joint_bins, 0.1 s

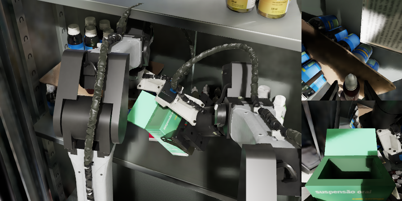R joints 20 80 57 -23 -42 -59, 300 104 173, 25 80 -54, 94 -6 34, 76. L joints 15 100 79 -36 -14 89, 418 280 133, 45 37 -82, -80 -24 -55, 42. Camera -271 -94 709, 72 32 -62, 40 -92 0

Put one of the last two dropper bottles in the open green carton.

128 128 128 128 128 128 188 128 128 128 128 128 128 117
